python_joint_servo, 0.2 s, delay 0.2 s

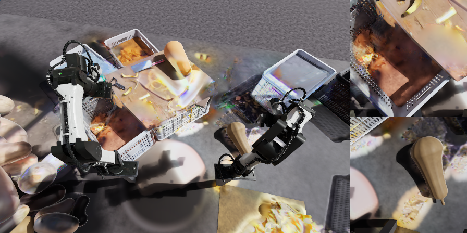R joints -47 84 64 -61 -25 -49, 239 -468 483, 40 19 -90, 8 -98 -17, 94. L joints 12 78 97 -84 5 11, 274 356 656, 44 0 -90, 1 -100 0, 94. Camera -193 -1 1268, 50 2 -87, 3 -100 0
right.servo_j([-0.828, 1.472, 1.108, -1.063, -0.433, -0.847])
right.gripper.move(0.094)
left.servo_j([0.216, 1.358, 1.700, -1.469, 0.088, 0.186])
left.gripper.move(0.094)

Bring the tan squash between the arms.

right.servo_j([-0.951, 1.620, 1.035, -0.953, -0.530, -1.047])
